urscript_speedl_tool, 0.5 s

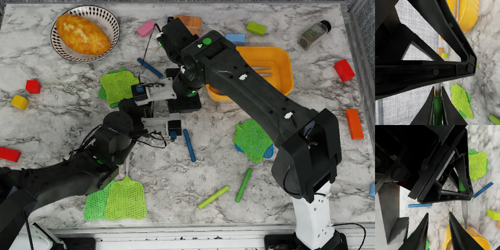R -28 711 325, -35 94 -4, -22 -4 97, 36. L -81 715 352, 36 28 89, 5 95 -31, 12. Camera 850, 2 93 36, 100 -2 0

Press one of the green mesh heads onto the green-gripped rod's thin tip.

speedl(in_tool([-0.003, 0.001, -0.013, 0.00, -0.01, 0.01]), a=5) # right
rq_move(43) # right
speedl(in_tool([0.001, -0.001, 0.000, 0.00, 0.00, 0.00]), a=5) # left
rq_move(255) # left
